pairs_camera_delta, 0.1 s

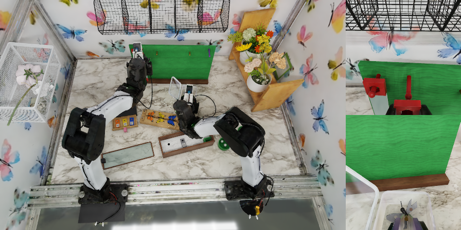R 78 -97 971, 14 -73 67, 99 14 -5, 22. L -140 -259 883, -3 -79 61, 100 -3 2, 22. Camera 901, 0 -45 -89

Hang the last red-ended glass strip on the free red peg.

R: rotation rx=+0.0 ry=-0.1 rz=+0.0 grip=-5 | L: position x=+2 y=-1 z=+0 rotation rx=+0.5 ry=+0.1 rz=+0.0 grip=-5
